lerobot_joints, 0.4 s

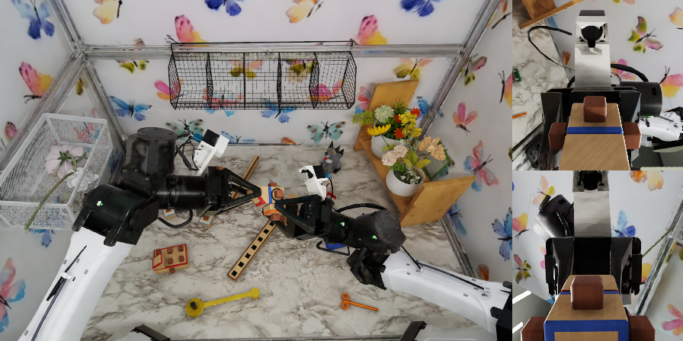R joints 41 73 41 63 -38 93, 191 26 394, 7 92 39, 31 35 -88, 53. L joints -24 68 90 -51 52 -44, 203 69 423, 19 -93 -32, -33 -36 87, 31. Camera -120 62 867, 65 0 -76, -1 -100 0
{"right_j1.pos": 41.4, "right_j2.pos": 73.4, "right_j3.pos": 41.3, "right_j4.pos": 62.5, "right_j5.pos": -37.8, "right_j6.pos": 92.9, "right_grip.pos": 56, "left_j1.pos": -24.2, "left_j2.pos": 68.3, "left_j3.pos": 90.0, "left_j4.pos": -51.0, "left_j5.pos": 52.1, "left_j6.pos": -44.0, "left_grip.pos": 32}

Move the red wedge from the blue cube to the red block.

{"right_j1.pos": 41.1, "right_j2.pos": 72.6, "right_j3.pos": 41.7, "right_j4.pos": 63.3, "right_j5.pos": -40.1, "right_j6.pos": 93.1, "right_grip.pos": 56, "left_j1.pos": -24.2, "left_j2.pos": 68.3, "left_j3.pos": 90.0, "left_j4.pos": -51.0, "left_j5.pos": 52.1, "left_j6.pos": -44.0, "left_grip.pos": 16}
